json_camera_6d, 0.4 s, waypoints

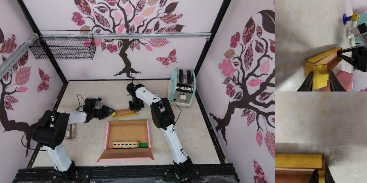R -12 147 1017, -6 66 75, 98 -10 17, 8. L -185 147 975, 68 5 73, 62 -58 -53, 28. Camera 879, 0 -65 -76
{"right": {"position": [-0.012, 0.147, 1.017], "rotation": [-0.191, -0.740, 0.645, 0.980, -0.104, 0.171], "gripper": 0.008}, "left": {"position": [-0.185, 0.147, 0.975], "rotation": [-0.403, -0.811, 0.425, 0.616, -0.583, -0.529], "gripper": 0.028}}

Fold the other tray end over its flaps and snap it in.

{"right": {"position": [-0.013, 0.147, 1.016], "rotation": [-0.199, -0.737, 0.646, 0.978, -0.112, 0.174], "gripper": 0.000}, "left": {"position": [-0.185, 0.162, 0.983], "rotation": [-0.408, -0.791, 0.455, 0.628, -0.606, -0.489], "gripper": 0.028}}
